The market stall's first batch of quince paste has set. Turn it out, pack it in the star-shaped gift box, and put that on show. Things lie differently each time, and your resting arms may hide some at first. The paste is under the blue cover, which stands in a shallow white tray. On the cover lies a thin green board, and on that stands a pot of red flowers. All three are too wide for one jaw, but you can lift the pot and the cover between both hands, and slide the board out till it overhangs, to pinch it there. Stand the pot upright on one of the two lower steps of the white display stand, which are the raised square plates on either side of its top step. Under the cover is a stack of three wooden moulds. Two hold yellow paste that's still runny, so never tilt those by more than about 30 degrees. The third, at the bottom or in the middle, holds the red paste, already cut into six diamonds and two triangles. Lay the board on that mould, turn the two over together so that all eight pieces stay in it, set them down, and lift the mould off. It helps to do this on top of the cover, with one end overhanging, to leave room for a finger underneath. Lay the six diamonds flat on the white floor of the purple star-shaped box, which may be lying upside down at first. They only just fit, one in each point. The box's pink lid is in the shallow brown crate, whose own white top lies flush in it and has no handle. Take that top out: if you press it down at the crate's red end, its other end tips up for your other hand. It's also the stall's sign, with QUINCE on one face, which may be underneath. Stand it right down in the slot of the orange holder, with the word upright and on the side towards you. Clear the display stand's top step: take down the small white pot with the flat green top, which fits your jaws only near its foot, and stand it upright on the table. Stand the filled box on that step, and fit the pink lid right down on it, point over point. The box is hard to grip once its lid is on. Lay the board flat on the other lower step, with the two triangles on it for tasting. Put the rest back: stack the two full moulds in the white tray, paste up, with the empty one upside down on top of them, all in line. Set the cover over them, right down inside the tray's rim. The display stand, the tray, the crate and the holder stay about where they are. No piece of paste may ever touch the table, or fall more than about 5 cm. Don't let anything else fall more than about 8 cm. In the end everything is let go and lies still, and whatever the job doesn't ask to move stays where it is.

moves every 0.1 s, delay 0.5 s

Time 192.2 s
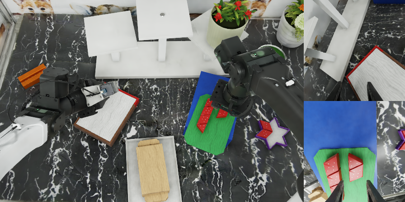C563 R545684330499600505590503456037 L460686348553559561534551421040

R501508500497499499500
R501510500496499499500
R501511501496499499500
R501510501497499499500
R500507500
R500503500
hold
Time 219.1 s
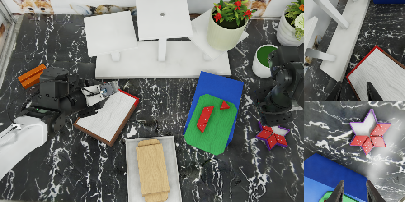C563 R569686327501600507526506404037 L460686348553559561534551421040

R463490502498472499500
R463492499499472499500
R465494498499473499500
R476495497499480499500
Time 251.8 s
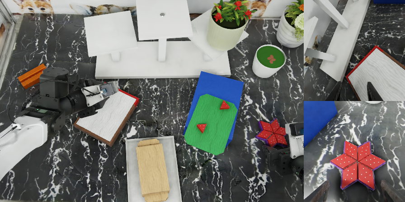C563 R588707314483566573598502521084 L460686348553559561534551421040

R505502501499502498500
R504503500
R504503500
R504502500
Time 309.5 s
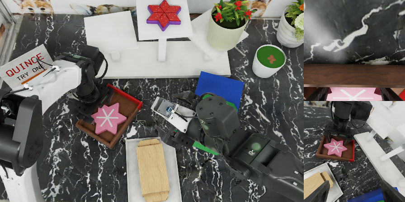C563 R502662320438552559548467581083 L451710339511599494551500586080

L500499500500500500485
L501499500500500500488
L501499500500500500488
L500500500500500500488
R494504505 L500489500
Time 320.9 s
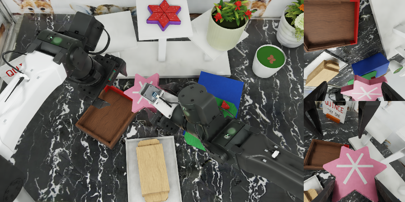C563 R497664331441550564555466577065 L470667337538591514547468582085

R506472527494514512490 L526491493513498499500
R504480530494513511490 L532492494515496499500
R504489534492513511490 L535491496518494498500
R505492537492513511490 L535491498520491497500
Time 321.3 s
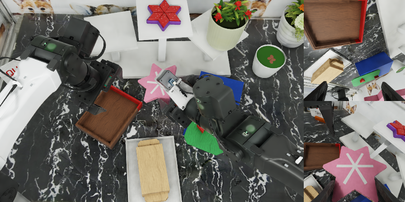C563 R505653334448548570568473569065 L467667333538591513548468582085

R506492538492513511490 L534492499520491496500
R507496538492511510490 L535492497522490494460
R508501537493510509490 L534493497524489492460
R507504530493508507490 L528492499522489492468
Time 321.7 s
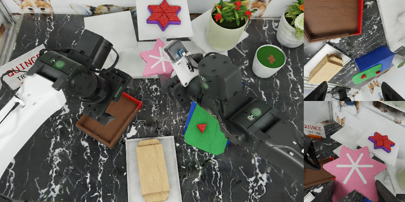C563 R505644342450543575577482561065 L476667327539590519549462578085

R504510527495504505490 L528491499524489489489
R501511526496501504490 L530491498527489487494
R500508519498500503490 L522491500522490489500
R499503512 L525489498524490487500
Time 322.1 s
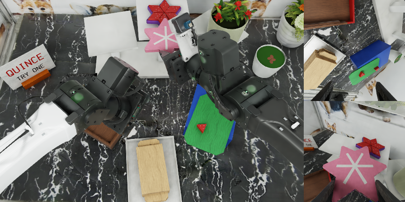C563 R507640355456541580586492551065 L487668321540586533547450573057

R497498504 L525487499526489484500
R497494501 L526492493529489484500
R498495501 L528489490529490482500
R499497501 L528483495531489480500
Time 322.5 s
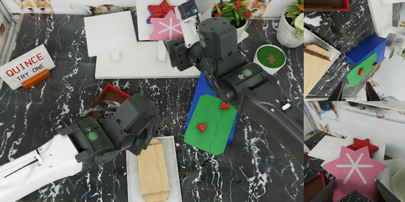C563 R510644364459544580589497546065 L496673314542577548543436564035

R499498501 L528484496530487480500
L529487495529486481500
L531486494529486481500
R501502501 L529490497526485481500
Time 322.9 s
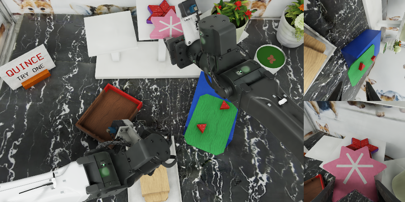C563 R509644366459544580588498547065 L504677307546562563536422551035

R501503501 L525494498523485482500
R501503501 L518492501518486483500
R501503500 L516488503514488483500
R500502500 L513486504511490484500
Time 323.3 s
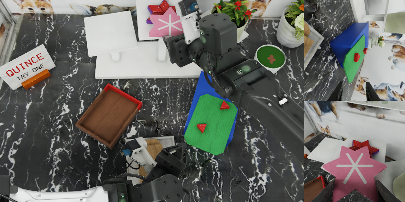C563 R509643366458542580588500547065 L514680301549539578525408531035

L510490503509492487500
L506494502507494491500
L503496503505496493500
L502496504504497494500
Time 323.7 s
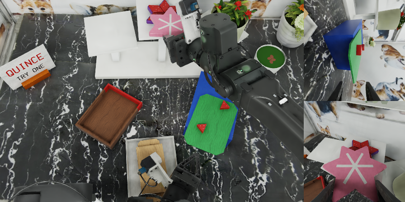C563 R509643366458542580588500547065 L523688299545520587515402514035

L501498505503497496500
L501500505502497497500
L501500505502498497500
L501502506502498497500
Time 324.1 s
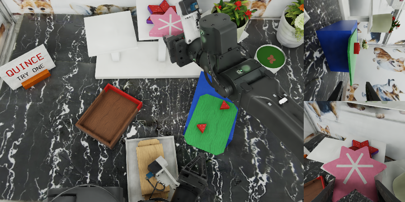C563 R509643366458543580588500547065 L527689299541510591506400508035

L500501506502498498500
L499499506
L499496504
L500495504
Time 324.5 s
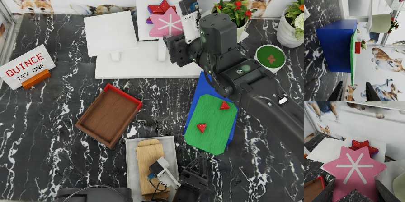C563 R509643366458543580588500547065 L528690300541507591503400507035

L500496503
L500496503
L499497503
L499499503
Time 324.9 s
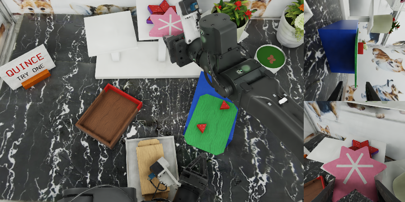C563 R509643366458543580588500547065 L528691300540507591503400506035

L499499502
hold
hold
hold
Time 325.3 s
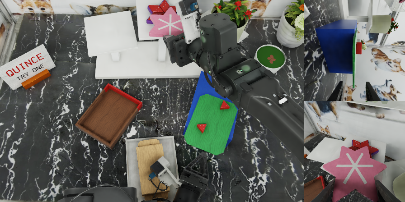C563 R509643366458543580588500547065 L528691301540506591502400505035

R498501511
R495502522501500500490
R493501531503500500490
R494499530504500501490
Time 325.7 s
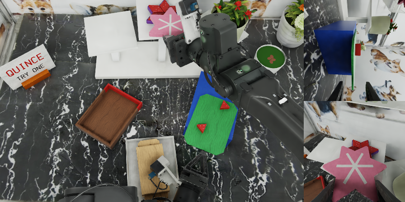C563 R509643366458543580588500547065 L528690301539505592501400505035

R495493524505499501490
R495489519505499502490
R496489517505499501490
R496490515504499501490
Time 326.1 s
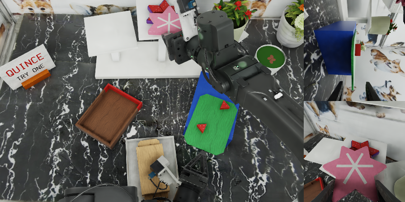C563 R508645370459544580589500546065 L528690301539505592501400505035

R496492514504499501490
R497492511504499501490
R498495509503499501490
R498496507
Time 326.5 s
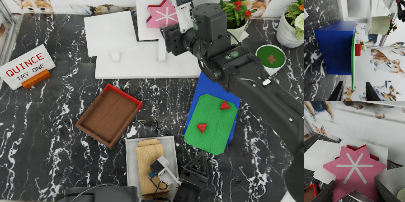C563 R507647377459543581589499545065 L528690301539505592501400505035

R498498507502499500490
R498498506
R499498505
R500498503
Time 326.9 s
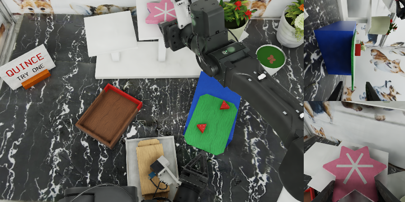C563 R506648381459542581589498546065 L528690301539505592501400505035

R500498503
R500498502
R500498502
R500497502
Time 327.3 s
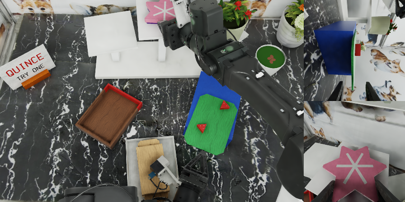C563 R506648382459541581589498546065 L528690301539505592501400505035

R500497502
R499496501
R500497500
R500498500
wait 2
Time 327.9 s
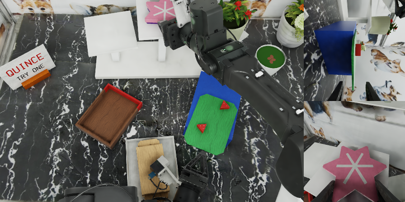C563 R506648383459541581589498546065 L528690301539505592502400505035

R500500501
R499502501499500500490
R499504502
R499506502
R499509502
R499509502498500499490
R499509502
R499510502
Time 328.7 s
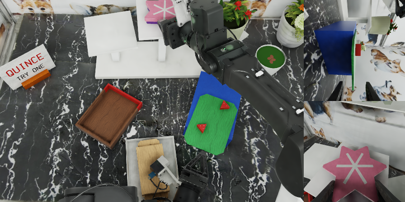C563 R506648383458541581589498546065 L528690301539505592502400505035

R500509501498500499490
R500509501
R500508501
R500508501
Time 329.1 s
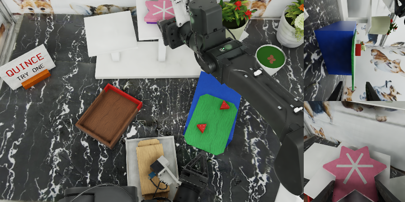C563 R505649384458541581588498547065 L528690301539505592502400505035

R500508501
R500508501
R500508500
R500508500
R500508500
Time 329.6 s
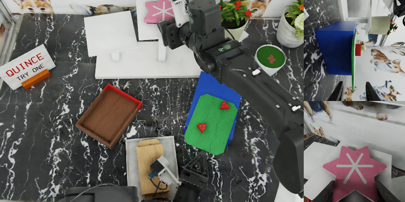C563 R505650384458542581588498547065 L528690301539505592501400505035

R500508499
R501507499
R501507499497500499490
R501507499497500499490
R501507499497500499490
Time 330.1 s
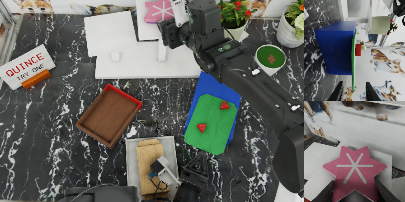C563 R505650384458541581588498547065 L528690301539505592501400505035

R501507498497501499490
R501507498
R501507498
R501507498
R501507498
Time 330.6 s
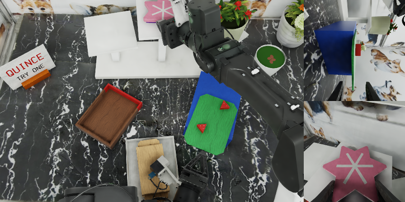C563 R505650385458541581588498547065 L528690301539505592501400505035

R501507498
R500506498
R500506498
R500506498
R501506498
R501506499
R501505499
R500505499
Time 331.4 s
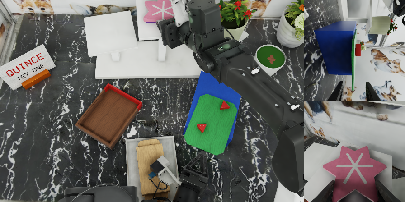C563 R505650385458541581588499547065 L528690301539505592501400505035

R500503499
R501501499
R501501499499500499524
R501501499499500499524
R500500500500500500518
R499492502503499501500
R499492502503499501500
R498492502503499501500
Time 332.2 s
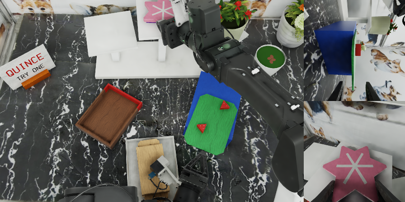C563 R505651384458542580588499547067 L528690301539505592501400505035

R498492501503499501500
R499492502503499501500
R499492502503500501500
R499492502503500500500
R498493501503499500500
R499492502
R499493502
R499493501
R499493501
R499494501
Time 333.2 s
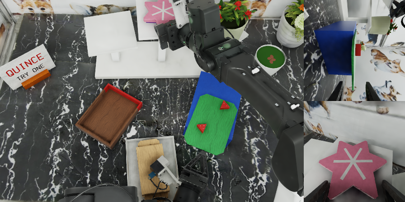C563 R506653384460545579589499546087 L528690301539505592501400505035

R500494501
R500494501
R499494501
R499494501
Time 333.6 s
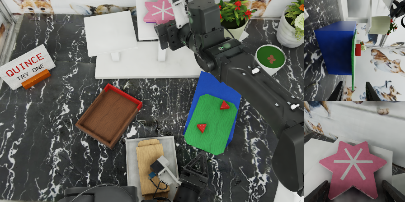C563 R506653384460545580589498546087 L528690301539505592501400505035

R499494501
R500494501
R499494501
R499495501
R499495501
R500496501
R500496501
R500497500
R499498500
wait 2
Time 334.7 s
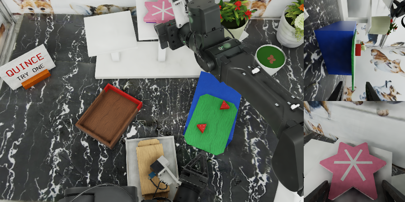C563 R506652384459544580589497546087 L528690301539505592501400505035

hold
R504494493 L502501504
R508488487 L504502508
R511483480 L506502512
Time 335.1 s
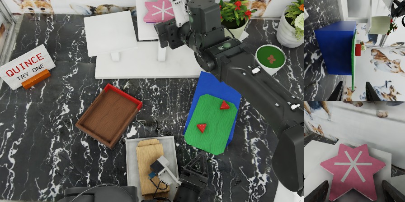C563 R506651385459544580589497546087 L528690301539505592501400505035

R515479473 L505505516
R521479466500499497500 L505508516
R525483462500497495500 L506511516499501503500
R529496459499495491500 L505513510499501504500
R534506459498493488500 L504513506499501504500
R535513462498492487500 L502513502499501504500
R536517463498491487500 L501513501500501504500
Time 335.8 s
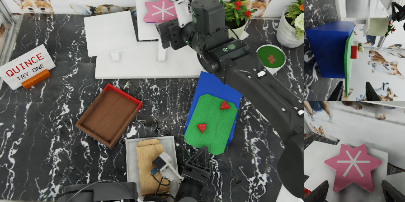C563 R507647381459543581589497546087 L529688305538503593497400505035

R535519463498489488500 L501513502500501504500
R535520462498488489500 L501513501500501503500
R535521464499487491500 L500510502
R534522465499486492500 L500504501
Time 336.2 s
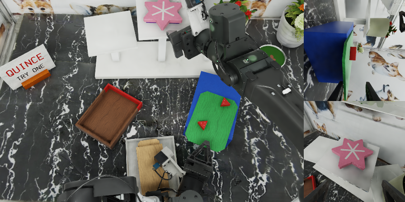C563 R515643371458544580586492550087 L530688308538504593498400505035

R532524467499485493500
R531526470499485493500
R530529472499484493500
R528529475499484493500
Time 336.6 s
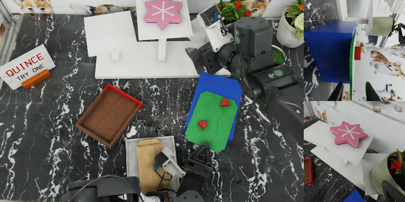C563 R527647362457548576581483556087 L531691308538505592500400505035

R518523478499486494500
R512521480499487494500
R509519481499488495500
R510520482499489495500
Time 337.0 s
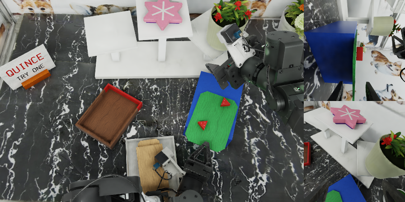C563 R539653355453551572574478563087 L531691308539505592500400505035

R511521484498491495500
R508520484497492496500
R505520485496493497500
R505521486495494498500
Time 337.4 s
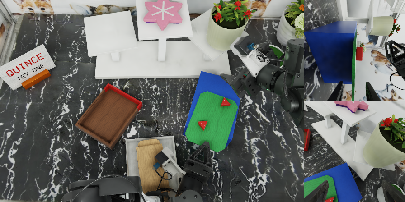C563 R547658352449553568565472571087 L531691308539505592500400505035

R504522486495494498500
R505523486494495498500
R504524486493495498500
R502522487493496499500
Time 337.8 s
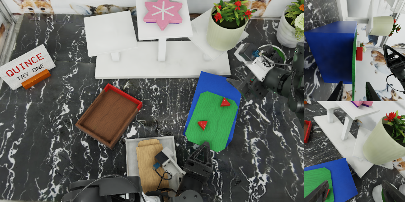C563 R551660352448553567560467573087 L531691308539505592500400505035

R500519487493497500500
R498517487493498501500
R498516487493498501500
R498516487493498502500
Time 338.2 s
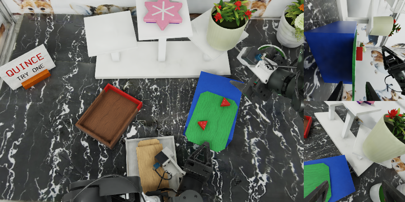C563 R554661351448554566557464574087 L531691308539505592500400505035

R498516487493498502500
R499514489494499501500
R499507493496499501500
R500502497
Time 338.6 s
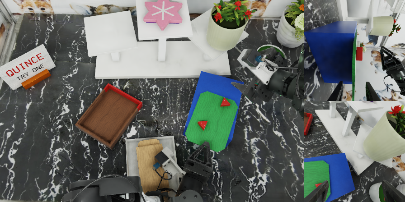C563 R554662351448554566555463575087 L531691308539505592500400505035

hold
hold
hold
hold
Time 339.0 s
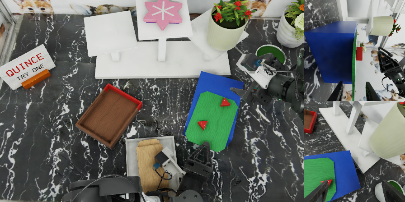C563 R554666348446557561555468578087 L531691308539505592500400505035

hold
L501500503
L503500506500499501500
L504500508
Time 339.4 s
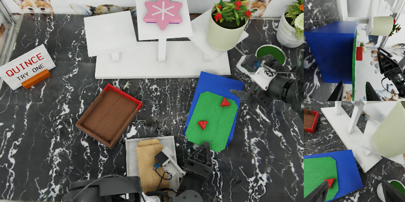C563 R554667347445558561554469578087 L531691308539505592500400505035

L503500508
L501502505
L500502503
L501502501
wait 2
L501501501499500501465
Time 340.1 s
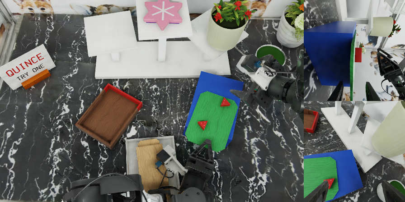C563 R554667347445558561554469578087 L532690310537504593500400505035

L500500501500500500465
L500500501500500500486
L499502500
L499502500
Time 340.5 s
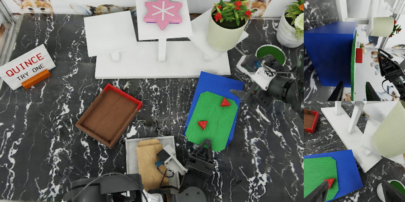C563 R554667347445558561554469578087 L532691310537505593500400505035

L499503500
L497492500
L495481501499499501497
L483474505500495501497
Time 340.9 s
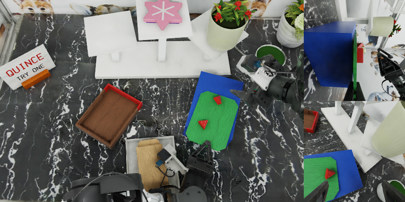C563 R554667347445558561554469578087 L532690310537504593500400505004

L471468509500491500497
L460468513501486498497
L454469515502483497497
L456472514503483496497
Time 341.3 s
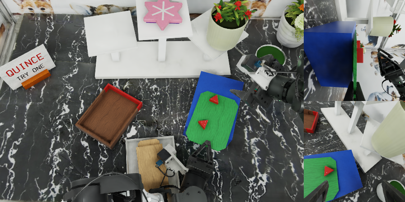C563 R554666348445558561554469578087 L532690310537505593501400505004

L455473513503483496497
L454472513503482496497
L456471512503483495497
L455470512504482495497
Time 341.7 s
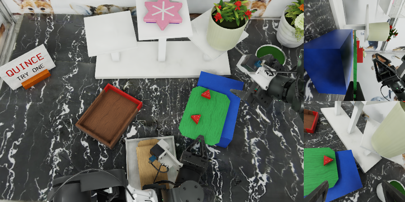C563 R554666348445557561554469578087 L525685313532507594505400505003

L453472512504481496497
L455475511503482497497
L454473512503482496497
L453472513504482496497
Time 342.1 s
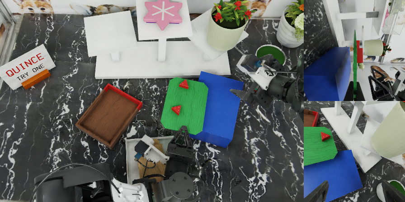C563 R554666348445557561554469578087 L514681318518506598505400505003

L458476511503484496497
L460479515503486497497
L462480519503487496497
L470482515503490497497
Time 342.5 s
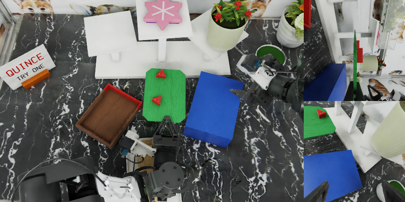C563 R554666348445557561554469578087 L500676324501504600504400504003

L473483519503493496497
L476484523503496496497
L481484519503497496497
L483485524504499496497
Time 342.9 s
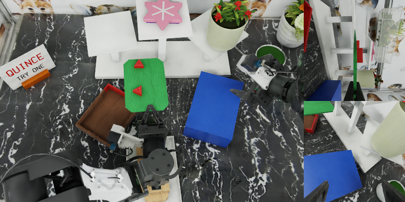C563 R554666348445557561554469578087 L490672330489502599503400503003

L488485528504501496497
L493485523504502496497
L491486528504502496497
L493489531504503496497
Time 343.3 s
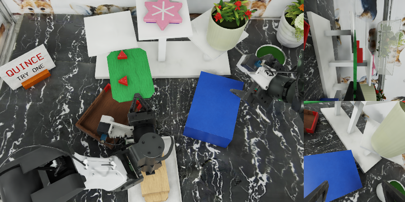C563 R554666348445557561554469578087 L481672338479502598503400503003

L498490526504503497497
L494489530504502497497
L494488532504503497497
L497488526504503497497
